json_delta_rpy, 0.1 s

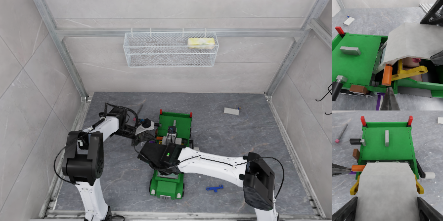R 282 48 159, 72 -11 -69, -15 -99 0, 84. L 353 129 126, -1 -88 -48, -100 1 -1, 0. Camera -111 65 899, 63 0 -78, 0 -100 0

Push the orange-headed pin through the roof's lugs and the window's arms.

{"right": {"position": {"x": -1.3, "y": 0.3, "z": -0.8}, "rotation": {"roll": -0.1, "pitch": 0.0, "yaw": 0.2}, "grip": 0.45}, "left": {"position": {"x": -0.3, "y": 0.3, "z": -0.2}}}
